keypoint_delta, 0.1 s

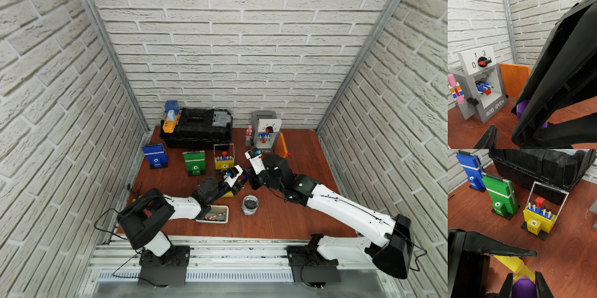R 100 642 390, -55 57 61, 79 10 61, 20. L 93 669 398, 82 -3 57, 57 12 -81, 46. Camera 885, 1 78 62, 100 -1 0

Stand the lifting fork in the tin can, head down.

R501492501516495521486491497 L500500500503502497498501504
